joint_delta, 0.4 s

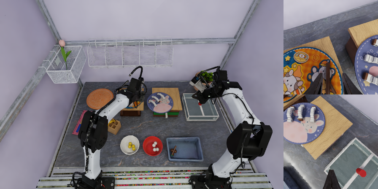R joints -6 98 93 -57 -29 -43, 418 -265 225, 45 44 -78, 70 -72 0, 0. L joints -27 114 94 -26 -4 -4, 492 62 164, 65 -25 -72, -36 -93 0, 33. Camera -113 52 887, 64 0 -77, -2 -100 -1

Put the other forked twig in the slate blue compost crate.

L507515466546500496501
